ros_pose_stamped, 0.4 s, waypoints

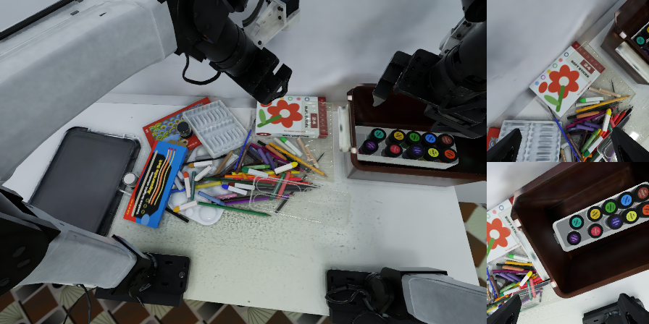R 282 -227 224, 19 -4 -98, -45 -89 -5, 93. L 357 4 208, 33 -42 -85, -71 -70 7, 88. Camera 50 2 557, 36 8 -93, 8 -100 -5
right_pose: {position: {x: 0.2820, y: -0.2268, z: 0.2238}, orientation: {x: -0.968, y: 0.232, z: -0.097, w: 0.001}}
right_gripper: {position: 0.0934}
left_pose: {position: {x: 0.3568, y: 0.0043, z: 0.2075}, orientation: {x: 0.889, y: -0.364, z: 0.241, w: 0.138}}
left_gripper: {position: 0.0876}

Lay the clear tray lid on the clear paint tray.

right_pose: {position: {x: 0.2387, y: -0.1491, z: 0.1977}, orientation: {x: -0.976, y: -0.140, z: -0.164, w: -0.017}}
right_gripper: {position: 0.0944}
left_pose: {position: {x: 0.3177, y: 0.1328, z: 0.1977}, orientation: {x: 0.947, y: -0.168, z: 0.269, w: 0.047}}
left_gripper: {position: 0.0875}
